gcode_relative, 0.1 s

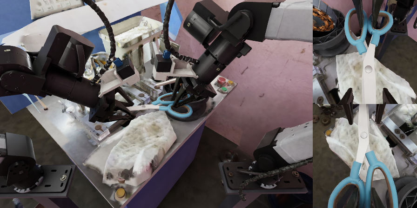R 124 -74 183, -9 56 -83, 99 16 0, 18. L 106 42 172, 12 -77 -63, -99 -16 0, 40. Camera -204 -16 506, 70 -2 -71, -2 -100 1

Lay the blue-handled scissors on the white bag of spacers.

T1 G91 G1 X0.0 Y0.0 Z0.0 A0.0 B0.0 C0.0 S4.8
T2 G91 G1 X2.2 Y0.6 Z0.4 A-0.2 B-0.1 C0.5 S39.4
